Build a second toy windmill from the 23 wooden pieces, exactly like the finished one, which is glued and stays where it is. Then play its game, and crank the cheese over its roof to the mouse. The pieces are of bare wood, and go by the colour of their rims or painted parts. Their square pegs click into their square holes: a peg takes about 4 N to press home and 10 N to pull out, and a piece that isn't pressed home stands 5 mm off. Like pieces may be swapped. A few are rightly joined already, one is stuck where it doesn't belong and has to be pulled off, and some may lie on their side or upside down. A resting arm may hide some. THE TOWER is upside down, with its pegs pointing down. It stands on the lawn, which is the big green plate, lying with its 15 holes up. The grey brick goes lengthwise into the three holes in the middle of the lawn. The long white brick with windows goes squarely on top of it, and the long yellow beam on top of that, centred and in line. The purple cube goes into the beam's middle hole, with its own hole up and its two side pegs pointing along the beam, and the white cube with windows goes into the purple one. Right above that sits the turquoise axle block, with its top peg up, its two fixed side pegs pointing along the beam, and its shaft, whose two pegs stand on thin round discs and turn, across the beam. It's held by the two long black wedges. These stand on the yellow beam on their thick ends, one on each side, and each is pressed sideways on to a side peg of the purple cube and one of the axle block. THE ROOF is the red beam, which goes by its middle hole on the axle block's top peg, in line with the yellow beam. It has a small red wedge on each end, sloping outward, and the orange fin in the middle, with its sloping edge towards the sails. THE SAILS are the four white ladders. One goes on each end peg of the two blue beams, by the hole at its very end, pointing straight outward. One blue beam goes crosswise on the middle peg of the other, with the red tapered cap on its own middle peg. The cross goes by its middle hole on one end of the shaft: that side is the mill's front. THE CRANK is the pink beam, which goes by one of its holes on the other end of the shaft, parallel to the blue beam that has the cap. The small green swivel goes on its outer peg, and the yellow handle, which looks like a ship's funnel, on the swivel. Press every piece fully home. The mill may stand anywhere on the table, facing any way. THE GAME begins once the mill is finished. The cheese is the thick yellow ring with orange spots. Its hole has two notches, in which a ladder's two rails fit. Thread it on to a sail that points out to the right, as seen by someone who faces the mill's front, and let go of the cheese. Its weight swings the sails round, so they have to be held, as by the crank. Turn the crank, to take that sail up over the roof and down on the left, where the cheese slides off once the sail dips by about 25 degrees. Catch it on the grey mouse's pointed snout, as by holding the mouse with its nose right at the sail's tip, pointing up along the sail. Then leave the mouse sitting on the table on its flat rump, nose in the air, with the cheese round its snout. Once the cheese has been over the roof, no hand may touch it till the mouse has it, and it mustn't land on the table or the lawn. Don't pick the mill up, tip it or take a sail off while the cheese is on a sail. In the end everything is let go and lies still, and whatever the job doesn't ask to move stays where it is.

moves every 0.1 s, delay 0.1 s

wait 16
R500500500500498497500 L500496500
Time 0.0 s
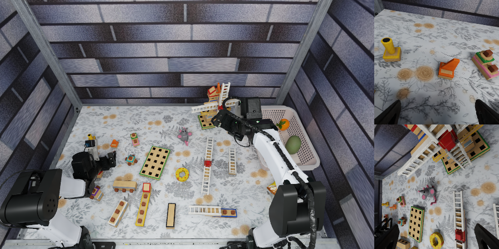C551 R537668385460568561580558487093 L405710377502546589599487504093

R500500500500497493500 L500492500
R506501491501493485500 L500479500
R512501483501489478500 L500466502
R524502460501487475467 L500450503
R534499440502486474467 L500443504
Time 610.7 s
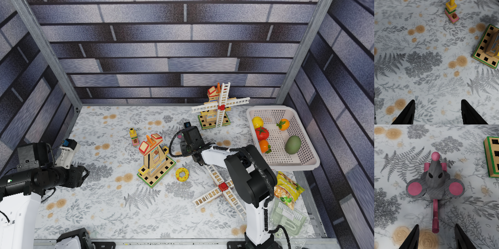C551 R503713391480571567595499530042 L406671334510582556598500482057

R496501511
R496499509
R497498507
R497497505
R497496504
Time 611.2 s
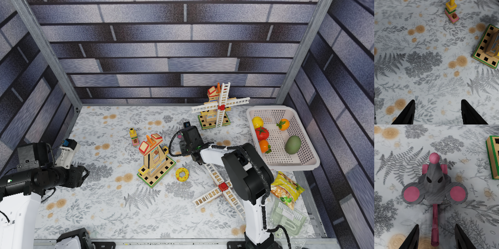C551 R503714393480571567596499529042 L406671334510582556598500482057

R497496504
R497496503
R497496504
R497496503
R497496504
R497497503
R497497503
R497497503
R497497503
R497497503
R498497503
R498498502
R498498502
R498498502
R498498502
R498498502
R498498502
R498498502
R498499502
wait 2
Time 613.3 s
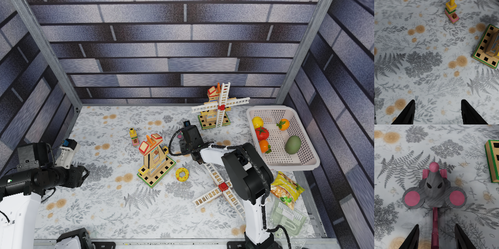C551 R502713394479570568596500529042 L406671334510582556598500482057

hold
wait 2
R499499500500500500460
R500499500500500500460
R500500499500500500481
R500500499500500500494
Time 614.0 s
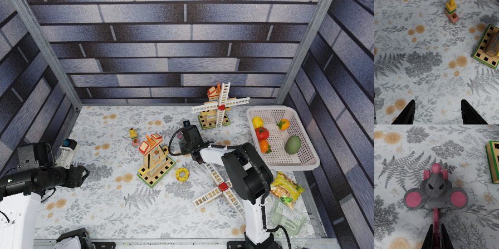C551 R502713394479570568595500530007 L406671334510582556598500482057

R500500499500500500494
R500500499500500500494
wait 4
R500493499
R500487499
R500474498
R500460496499500500494
R499452489494503501494
R497446484490505502494
R497448476485507503494
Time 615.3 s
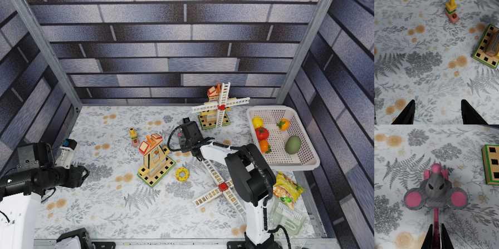C551 R502704394480573566596501528007 L406671334510582556598500482057

R497456465481508502494
R497462454478508502494
R498464448476508501494
R499464444475509501494
R500462441474510501494
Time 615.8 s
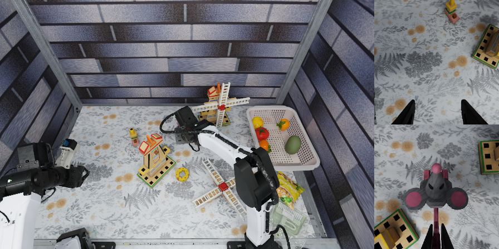C551 R498688385482584551598510519007 L406671334510582556598500482057

R500467433472511501494
R500473426468512501494
R499485412462514500494
R497493401457516500494
R496506392452517499494
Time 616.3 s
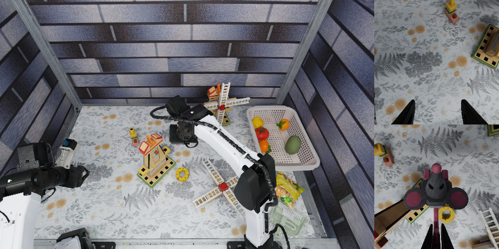C551 R493673363480594526598520503007 L406671334510582556598500482057

R496513388450518499494
R495520389448520499494
R495524391447521499494
R495523400449521501494
R493518411453521503494
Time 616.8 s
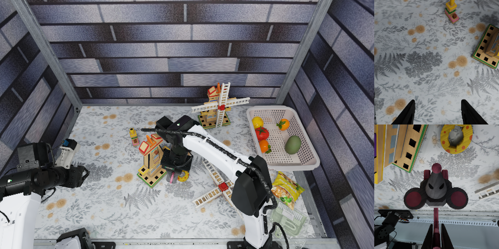C551 R488685327480594472595512472007 L406671334510582556598500482057

R492510432459519505494
R490505448464517506494
R491501467474513505494
R495501477481509504494
R499501485487505502494
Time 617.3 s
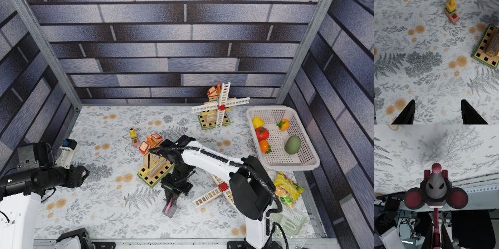C551 R485692310468577445588503453007 L406671334510582556598500482057

R502503487490503500494
R504501488492502498494
R505500489493502497494
R506499489493502496494
R507498488492502496494
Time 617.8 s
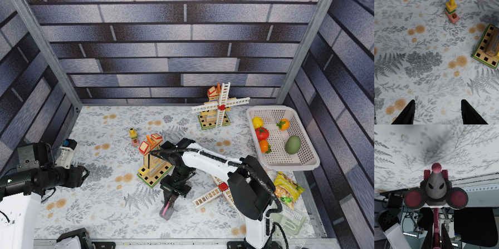C551 R484693310464575444587506452007 L406671334510582556598500482057

R508498488492502496494
R508498488492501496494
R508498488492501496494
R508498488492501496494
R508498488492501496494
R509498488492501495494
R509498488492501495494
R509498488492501495494
R509498488492501495494
R509498488492501495494
R508498489493501495494
R507499490494501496494
